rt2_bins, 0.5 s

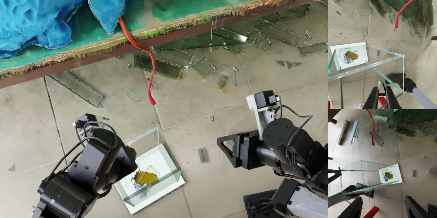R 150 -124 401, 49 51 -71, 8 -83 -55, 63. L 168 97 365, 32 -46 -83, 21 -82 53, 13. Camera 11 53 1321, 24 -5 -97, -20 -98 0

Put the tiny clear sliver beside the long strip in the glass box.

0 128 128 128 128 128 128 83 115 113 77 155 162 119 230
